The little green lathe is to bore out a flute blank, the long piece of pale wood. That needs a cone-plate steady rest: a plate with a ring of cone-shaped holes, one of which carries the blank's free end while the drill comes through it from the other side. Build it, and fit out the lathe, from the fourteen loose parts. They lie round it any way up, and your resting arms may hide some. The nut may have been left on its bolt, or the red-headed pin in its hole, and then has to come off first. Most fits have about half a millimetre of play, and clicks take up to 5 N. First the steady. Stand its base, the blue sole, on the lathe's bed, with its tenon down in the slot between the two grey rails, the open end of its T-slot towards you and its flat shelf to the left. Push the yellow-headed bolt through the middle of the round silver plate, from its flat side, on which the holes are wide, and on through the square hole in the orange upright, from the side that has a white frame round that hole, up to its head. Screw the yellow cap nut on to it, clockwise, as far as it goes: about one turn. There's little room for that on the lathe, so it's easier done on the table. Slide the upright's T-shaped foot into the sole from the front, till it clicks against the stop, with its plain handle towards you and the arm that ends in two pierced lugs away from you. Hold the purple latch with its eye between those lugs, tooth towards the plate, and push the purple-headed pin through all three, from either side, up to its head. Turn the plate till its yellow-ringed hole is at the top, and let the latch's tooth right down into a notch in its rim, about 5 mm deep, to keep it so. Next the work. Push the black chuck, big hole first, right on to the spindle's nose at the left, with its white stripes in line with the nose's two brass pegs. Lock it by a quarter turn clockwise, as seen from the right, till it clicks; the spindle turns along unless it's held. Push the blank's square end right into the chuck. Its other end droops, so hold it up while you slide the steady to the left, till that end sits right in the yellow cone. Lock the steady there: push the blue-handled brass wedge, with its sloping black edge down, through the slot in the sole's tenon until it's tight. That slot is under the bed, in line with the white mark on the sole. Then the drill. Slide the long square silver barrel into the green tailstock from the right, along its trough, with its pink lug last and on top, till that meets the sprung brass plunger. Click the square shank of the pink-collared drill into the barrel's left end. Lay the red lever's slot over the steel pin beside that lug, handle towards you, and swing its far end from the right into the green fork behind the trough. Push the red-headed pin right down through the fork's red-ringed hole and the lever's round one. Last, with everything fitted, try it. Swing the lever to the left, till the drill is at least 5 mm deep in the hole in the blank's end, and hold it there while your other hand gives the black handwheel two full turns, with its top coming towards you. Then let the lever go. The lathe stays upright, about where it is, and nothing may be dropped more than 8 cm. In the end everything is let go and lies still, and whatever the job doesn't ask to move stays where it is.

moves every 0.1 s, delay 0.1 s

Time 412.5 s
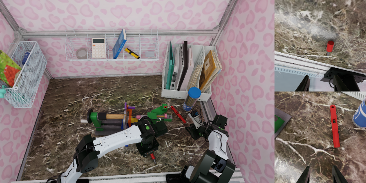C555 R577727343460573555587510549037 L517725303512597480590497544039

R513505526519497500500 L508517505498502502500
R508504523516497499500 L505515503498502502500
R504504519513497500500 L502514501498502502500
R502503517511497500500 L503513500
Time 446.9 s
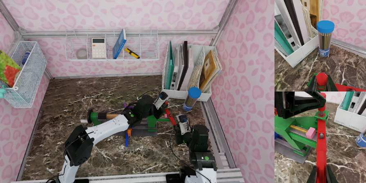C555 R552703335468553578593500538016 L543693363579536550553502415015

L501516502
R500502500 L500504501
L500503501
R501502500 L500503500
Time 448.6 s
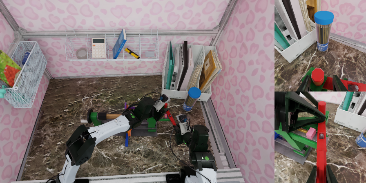C555 R552703334468553578593500538016 L543699362578541548552501415036

L502494504502499498500
L502494503502500498500
L502494503
L502494503
L502494503
L501494503
L501494502
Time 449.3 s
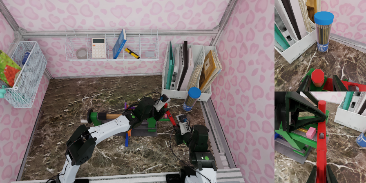C555 R552703334468554578593500538016 L544699362578540548552502414036

L501494502
L501494502
L501494502
L500495501
L499496501
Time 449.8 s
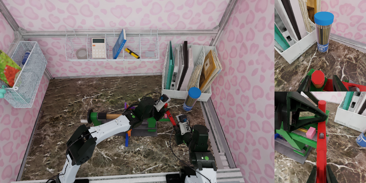C555 R552703334468554578593500538016 L544699362578540548552502414036

L499496501
L499496501
L499496501
L499496501
L499496501
L499496501
L499496501
L499496501
L499496501
L500497501
L500497500
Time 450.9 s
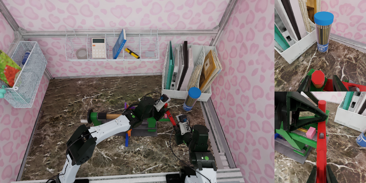C555 R552703334468554578593500538016 L544699362578540548551501414036

L496493499
L493489497
L490486496
L487483494
L486479492
L487476491
L484465489495498497500
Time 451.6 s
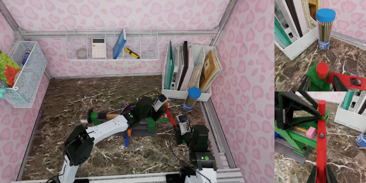C555 R552703334468554578593500538016 L540700362576544547552501415036

L482449488490496495500
L480442488484494494500
L481434489482493493500
L483430488482492490500
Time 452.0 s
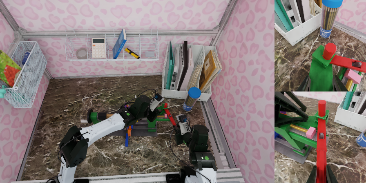C555 R552703334468554578593500538016 L532701359570557544558491419036

L482431485482493489500
L479436483481493489500
L477438483481492489500
L475441484481491489500
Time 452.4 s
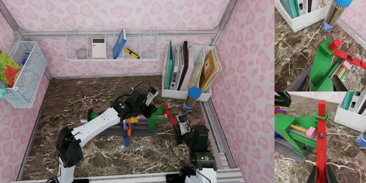C555 R552704334468554578593500538016 L524694357565567536567474430036

L473442483481491489500
L472444483482491489500
L471445483482491489500
L471447483483491489500
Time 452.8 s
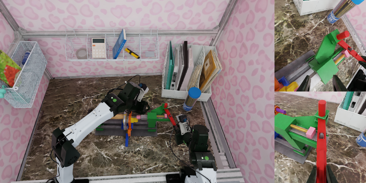C555 R552704334468554578593500538016 L513691355560576527575459448036

L471449483483491489500
L470452482483490489505
L470454482484490489505
L470456483484489489500
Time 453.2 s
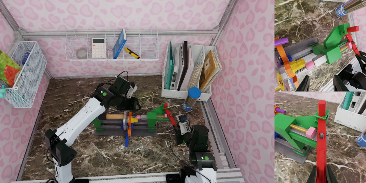C555 R552704334468554578593500538016 L501688352557581516581449471039

L471456484485489489500
L471458485486489488500
L471460485486488488500
L472462485487488488500
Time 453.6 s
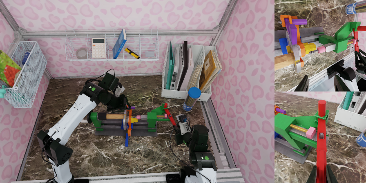C555 R552704334468554578593500538016 L488686349556583506583444497040

L472467485486488489500
L473472485486488489500
L472476486485487490500
L473478487486487489500
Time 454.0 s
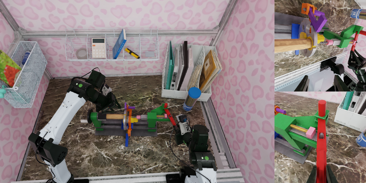C555 R552704334468554578593500538016 L475683347559581499579443522040

L473477488487487489500
L473479489488486488500
L474480491489486488500
L474482492490485488500
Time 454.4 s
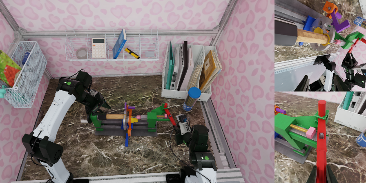C555 R552704334468554578593500538016 L463684345563577494570447548040

L474483494491485487500
L473486495491484487500
L473488496492484487500
L473491497493484487500
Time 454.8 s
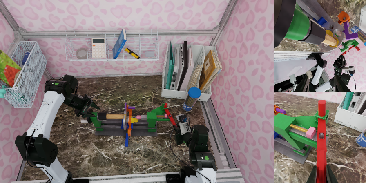C555 R552704334468554578593500538016 L450687345569572493555454570040

L473494498494484488500
L484489498499489490500
L484491498501489491500
L482494498501488490500
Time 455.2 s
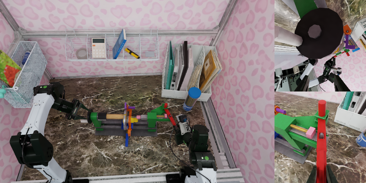C555 R552704334468554578593500538016 L439691344576565497537462585040

L485495498502489491500
L481499501503489492500
L485500502505490493500
L485501502506491493500
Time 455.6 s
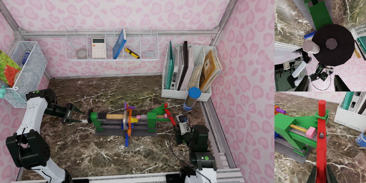C555 R552704334468554578593500538016 L431696342580560501522469592040

L487498504508492495500
L493496505509494496500
L498496505510495497500
L500497505509496497500
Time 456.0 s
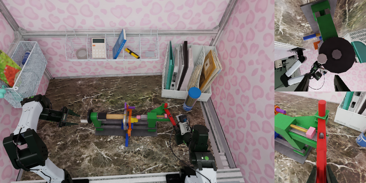C555 R552704334468554578593500538016 L425700341582557506511473596040

L500494506510496498500
L500492507510496498500
L500492506510496498500
L500492506509496498500
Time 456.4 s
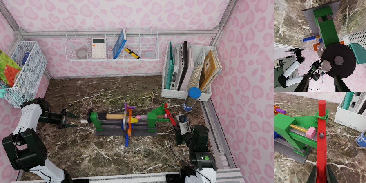C555 R552704334468554578593500538016 L423704340582556509507473596040

L500492506509496498500
L501490506509497499500
L503488506509498499500
L504485507509499499500
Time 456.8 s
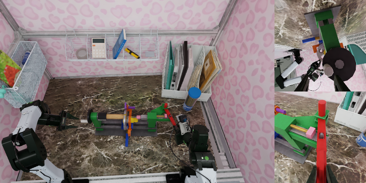C555 R552704334468554578593500538016 L422706340583555511504474596040

L505485507509499499500
L505484507509499499500
L505485506509499499500
L504486505508499500500
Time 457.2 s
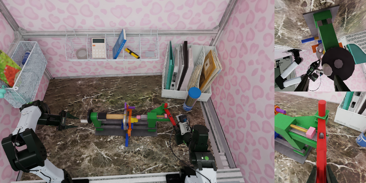C555 R552704334468554578593500538016 L422705340583555513504472596040

L504491504505500500500
L502496503
L501500502
hold
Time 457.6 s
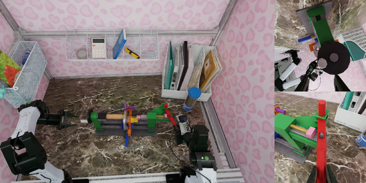C555 R552704334468554578593500538016 L422702341583554517502467594040

hold
hold
hold
hold
L506505502
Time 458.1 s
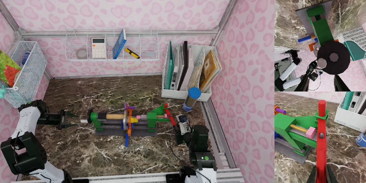C555 R552704334468554578593500538016 L423702341583554517503466594040

L512508503
L514510503
L513511501
L510509501
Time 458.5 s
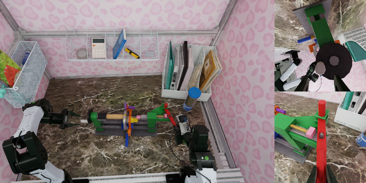C555 R552704334468554578593500538016 L426704343583554515504467594040

L508507501
L508504500
L507503500
L508503499
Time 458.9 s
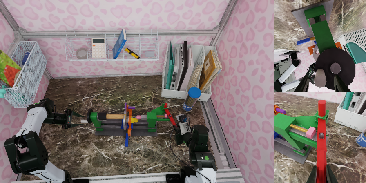C555 R552704334468554578593500538016 L429707344583554515504468595041

L507503499
L505502498
L502500498
L501499498
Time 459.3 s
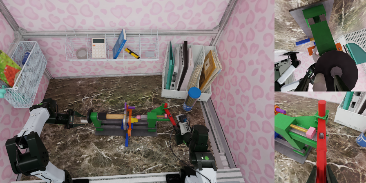C555 R552704334468554578593500538016 L430708344583554515504468595041

L501499497
L501499496
L501499497
L500499498
